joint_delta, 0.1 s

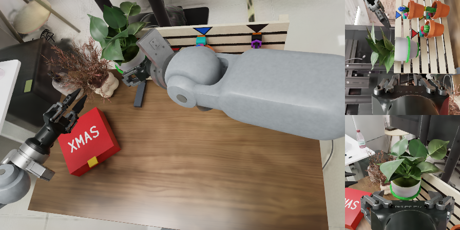R joints 32 53 -74 112 105 -20 23, 534 92 335, 54 65 -53, 77 -64 0, 100. L joints -30 15 109 -124 24 4 -27, 456 276 285, 90 -44 -8, -9 1 -100, 34. Camera 162 -186 857, 36 28 -89, 11 -96 -26

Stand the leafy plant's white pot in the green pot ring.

R510461499540499495501501 L500500500500500500500499
